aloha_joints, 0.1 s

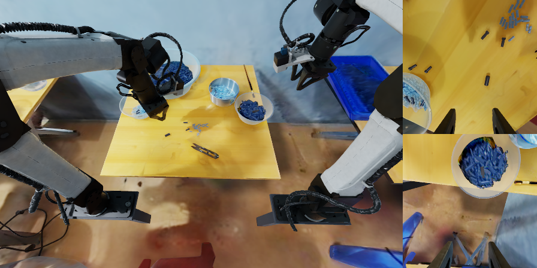R joints 0 106 104 -89 -8 -96, 337 -286 191, -1 13 -99, 99 11 0, 41. L joints -27 96 70 -59 3 25, 279 155 100, 7 -11 -99, -80 -60 1, 41. Camera -79 0 551, 52 2 -85, 2 -100 -1
[-0.473, 1.667, 1.229, -1.024, 0.061, 0.444, 0.44, 0.005, 1.855, 1.824, -1.553, -0.132, -1.679, 0.43]

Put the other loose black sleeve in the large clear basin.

[-0.520, 1.627, 1.095, -0.919, 0.066, 0.504, 0.45, 0.005, 1.855, 1.824, -1.553, -0.132, -1.679, 0.44]
